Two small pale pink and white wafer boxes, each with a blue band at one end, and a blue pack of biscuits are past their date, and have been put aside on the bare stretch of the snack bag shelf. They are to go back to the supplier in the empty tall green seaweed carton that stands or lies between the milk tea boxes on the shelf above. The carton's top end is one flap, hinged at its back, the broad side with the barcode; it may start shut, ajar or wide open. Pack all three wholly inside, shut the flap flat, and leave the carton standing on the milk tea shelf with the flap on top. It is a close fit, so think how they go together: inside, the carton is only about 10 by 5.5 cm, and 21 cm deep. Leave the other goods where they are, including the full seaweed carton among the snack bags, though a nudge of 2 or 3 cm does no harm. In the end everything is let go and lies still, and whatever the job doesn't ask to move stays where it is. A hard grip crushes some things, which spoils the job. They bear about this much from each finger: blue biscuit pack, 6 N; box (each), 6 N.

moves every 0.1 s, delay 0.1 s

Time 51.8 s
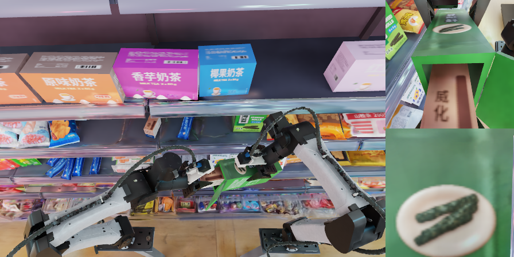C555 R541680327438578488475494597070 L513675321583549526526508404038

L506513499
L506514499
L507513498
L506513498
L504512497
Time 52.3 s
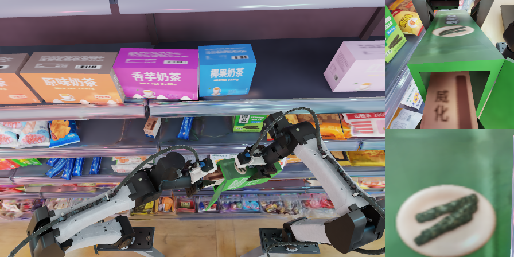C555 R541680327438578488475494597070 L515676322584548526525508404038

L501510497
L500510496
L499510496
L499511496
L499510497
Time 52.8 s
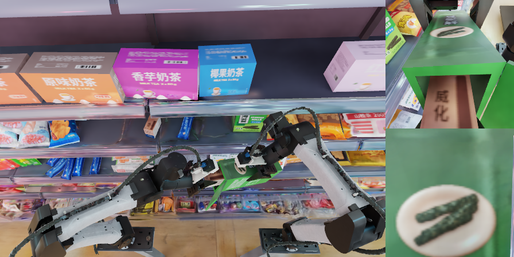C555 R541680327438578488475494597070 L516677322584548526525508404038

L499507498
L500503499
hold
hold
hold
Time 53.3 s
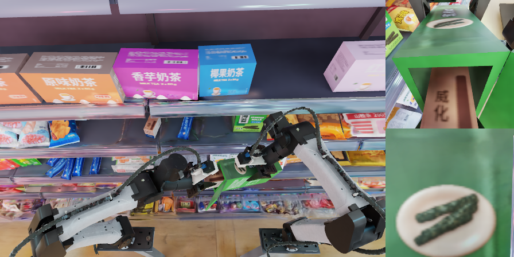C555 R541680327438578488475494597070 L516678322584549525525507403038

L500500500500500500530
L500500500500500500530
L499501500500500500516
hold
L499502499
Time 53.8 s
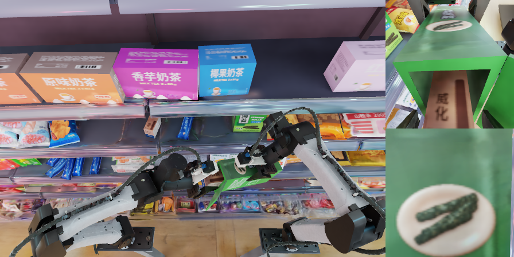C555 R541680327438578489475494597070 L516678321584548525524507403067

hold
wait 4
L490498498
L480495495
L467494497500498500500
L458495500500496500500
